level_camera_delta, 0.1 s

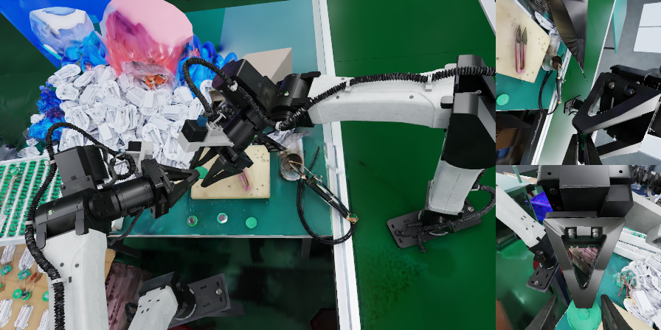R -170 503 249, -76 39 -52, -56 1 83, 42. L -186 501 244, 74 46 49, 39 -89 25, 7. Camera 755, -14 88 46, 99 15 0

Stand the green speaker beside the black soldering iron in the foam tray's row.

R505505507500503498501 L467501498488487509495
